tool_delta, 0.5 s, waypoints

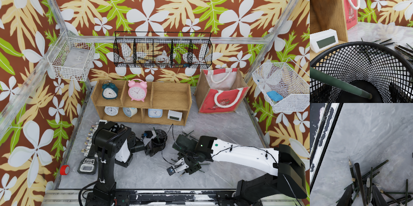R 146 791 259, -17 98 4, -46 -11 88, 30. L 30 826 406, 92 19 35, 35 -1 -93, 83. Camera 872, 1 77 64, 100 -1 0

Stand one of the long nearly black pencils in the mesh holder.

R494498511514485485501 L500501500500500500494
